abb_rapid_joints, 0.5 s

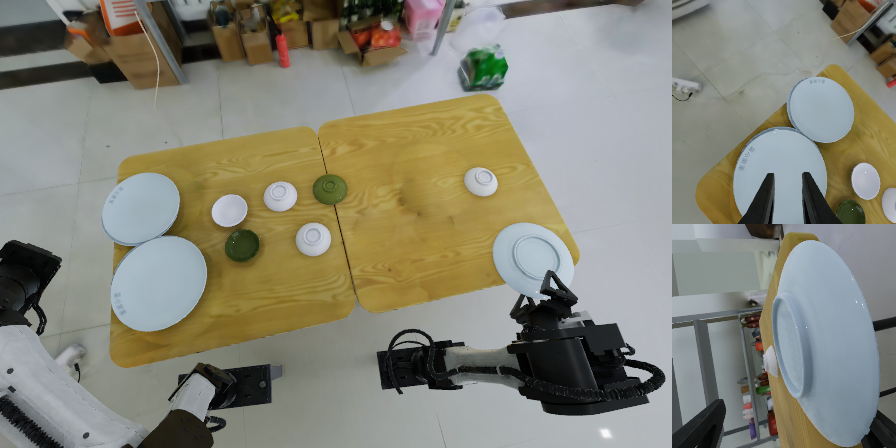R joints -90 101 22 41 -61 57, 145 -527 44, 87 -39 -30, -27 15 -95, 94. L joints 46 70 83 -60 6 -13, 235 447 295, 54 41 -73, 76 -60 23, 20. Camera 48 -29 802, 37 -4 -93, -11 -99 0
T_ROB_R: MoveAbsJ [-90.5,101.4,21.6,41.3,-61.1,56.7], vmax, fine, tool0;
T_ROB_R: g_MoveTo 93.8;
T_ROB_L: MoveAbsJ [45.9,70.2,82.6,-59.9,6.2,-13.1], vmax, fine, tool0;
T_ROB_L: g_MoveTo 20.2;

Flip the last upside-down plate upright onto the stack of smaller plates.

T_ROB_R: MoveAbsJ [-89.7,103.1,21.8,43.7,-58.9,57.4], vmax, fine, tool0;
T_ROB_R: g_MoveTo 94.0;
T_ROB_L: g_MoveTo 20.4;
